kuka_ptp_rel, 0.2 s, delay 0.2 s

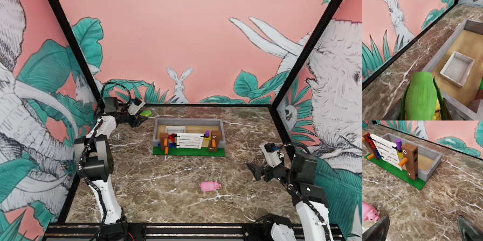R joints -14 40 36 -36 -37 -28, 246 -261 199, 74 44 -51, 52 -86 1, 91. L joints 6 118 91 -22 50 45, 523 261 161, 54 -69 -48, -80 -59 -6, 50. Camera -106 61 884, 64 0 -77, 1 -100 1

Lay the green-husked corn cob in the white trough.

L: PTP_REL {A1 -2.51, A2 4.25, A3 4.84, A4 -4.42, A5 1.50, A6 4.64}
L: GRIP(9.6)
